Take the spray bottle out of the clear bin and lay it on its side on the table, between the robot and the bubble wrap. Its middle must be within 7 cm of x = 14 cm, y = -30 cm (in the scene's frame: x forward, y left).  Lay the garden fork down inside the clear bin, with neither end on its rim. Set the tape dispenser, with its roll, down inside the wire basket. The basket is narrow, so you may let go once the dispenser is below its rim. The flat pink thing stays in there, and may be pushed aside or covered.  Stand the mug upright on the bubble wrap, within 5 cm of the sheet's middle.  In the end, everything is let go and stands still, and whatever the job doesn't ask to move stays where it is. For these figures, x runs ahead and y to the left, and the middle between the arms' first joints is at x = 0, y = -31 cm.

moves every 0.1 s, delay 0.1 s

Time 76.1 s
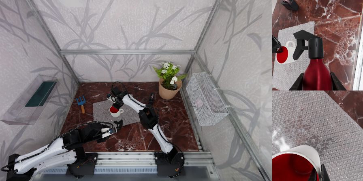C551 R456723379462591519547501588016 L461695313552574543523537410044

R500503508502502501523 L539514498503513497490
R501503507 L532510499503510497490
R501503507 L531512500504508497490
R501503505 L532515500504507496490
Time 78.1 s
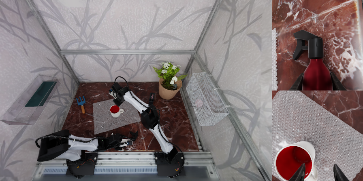C551 R462709382469591526565501576049 L484733309558574534506538408044

R519474507504514500500 L504496507502497497490
R517476507503513500500 L504495507501497498490
R515475508504512500500 L504495506501497498490
R510478507504508501500 L503495506502497498515
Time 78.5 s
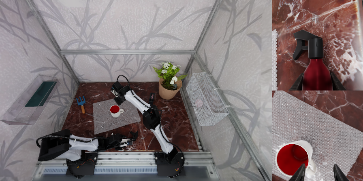C551 R465707382473592528572501569049 L484733309559573534506538408044

R505478507505505502500 L503495506502497498515
R500479507505503503500 L503495506502497498514
R498481506505502503500 L503495506502497498500
R498481506505501503500 L503495506502497498500
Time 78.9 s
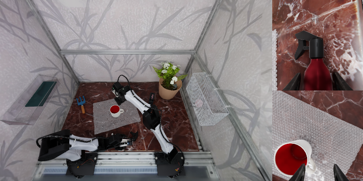C551 R466707382473592528574501567049 L484733309559573534506538408058

R499481507505502503500 L503495506502497498500
R500481508505502503500 L503496505501497499500
R500481508505502503500 L502497505
R500481508505502503500 L502497504
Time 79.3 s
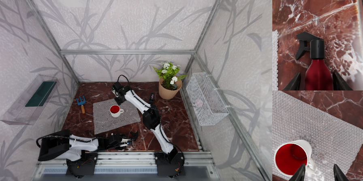C551 R466707382473592528574501567049 L484732309560572535507539408058

R500481508505502503500 L502497504
R500481508505502503500 L503497504
R499482506504501503500 L503497503
R500485504504501502500 L502497503
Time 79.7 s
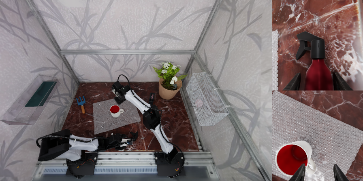C551 R465705383472591530574501567049 L485732309560572535507539408058

R501489503503501501500 L502498503
R502492502 L502498503
R502493502 L502498503
R501493502 L502498503
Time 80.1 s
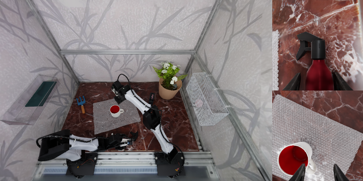C551 R465704383471591530574501567049 L485732309560572535507539408058

R501493502 L502498503
R502493502 L501499502
R502494502 L500500502
R502495501 L499502501
R502495501 L499502500
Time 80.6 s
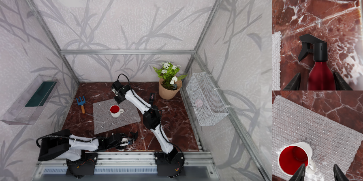C551 R465704383471591531574501567049 L485731310560571536509539408058

R502495501 L499502500
R502494501 L499502500
R502495501 L499502500
R502495501 L499502500
R502495501 L499502500
R502495501 L499502500
R501495501 L498503500
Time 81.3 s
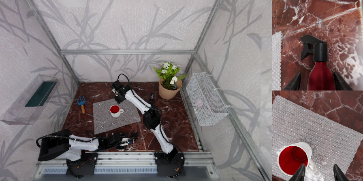C551 R465704383472591531574500567049 L486731310560571536509539408058

R501496501 L498503499
R501497501 L498503499
R501497500 L498503499
R501497500 L498503499
R501497501 L498503499
R501497500 L498503499
R501498500 L498503499
R501498500 L498503499
R501498501 L498502499
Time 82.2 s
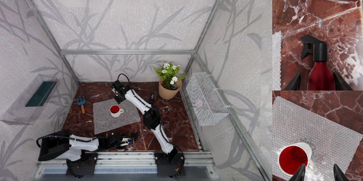C551 R465703383471590532574500567049 L485731310560571536509539408058

R501498500
R501498500
hold
R515497506503506501500 L501490499500502499500
R529496512506511501500 L504479497500503498500
R529496513506511501500 L505478497500503498500
R531496518508514503508 L502473502500500496500
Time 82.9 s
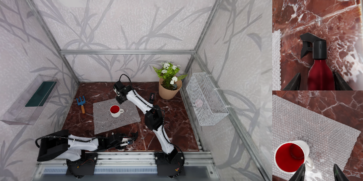C551 R472703384474590535579499561049 L485728310560572536509539408058

R532501518508515503508 L495477505499497498500
R533508513506514502500 L491480505499496499500
R536506516507516502500 L483486509499493500500
R538505518508517503500 L475493511499490500500
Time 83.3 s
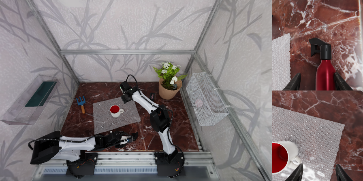C551 R483703387478587543587497550057 L484722311560571538512539409058

R538504517508517503500 L469499513499488502500
R540504517509517502507 L463503516498484501500
R540504517509518502507 L458505519497482500500
R534504514508515502500 L462505517497483499500
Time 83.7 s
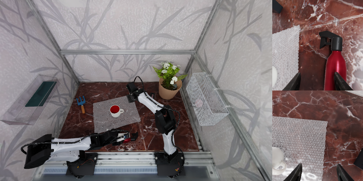C551 R496705391485584552594496534063 L475721317554571546526538411058

R534504514507515502500 L462504518497483497500
R534504514507515502500 L462503518497482496500
R528504512506512501500 L468504515497485497500
R530505511506513501506 L468504514496485496500
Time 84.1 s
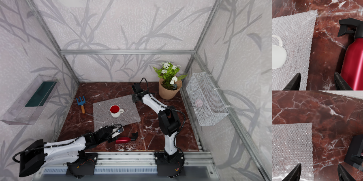C551 R506706394491581558598496521063 L465721323548570553542535416058

R531505511506513501506 L466504515495484495500
R533506510506514501505 L460505518494482494500
R533505510506513501500 L460504518495482494500
R523504508505510501500 L472505511495487495500
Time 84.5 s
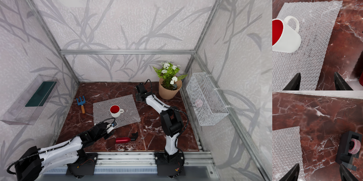C551 R515707396497578562600497509070 L453721330539569561561530427058

R521504507504509500500 L473505511496487495500
R521504507504509500500 L471504513496486495500
R519505506503508500500 L472503512497487495500
R519505504503507500500 L474499516498487495500
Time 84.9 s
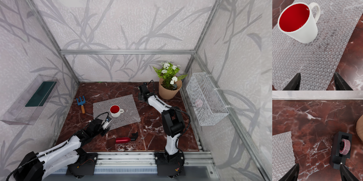C551 R522707399503576565600498499071 L442721337528570566576525441058

R516504504503507500500 L477496520499488494500
R515505503503506500500 L478495522499488494500
R516504504503506500500 L478491526501487493500
R517505504502506499500 L477486529503486492500
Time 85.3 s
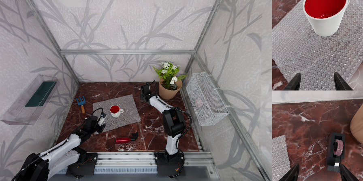C551 R526708400505574567600499494071 L432723342519573566586520453058

R515504503502506499500 L479485528505487493500
R516505503502506499505 L476486528504487493500
R516506503502507500505 L474488528503486493500
R516506502502506499500 L476489526503487494500
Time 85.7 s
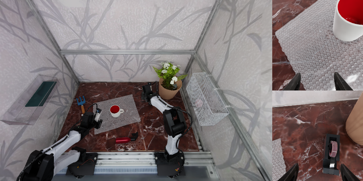C551 R530708401508573568599499489075 L422721349510572568594516469058

R514505502502506499500 L475489526503486494500
R512505502502505499500 L473490526503486494500
R510505501501504499500 L474490525503486494500
R511505501501504499500 L471490526504485495500
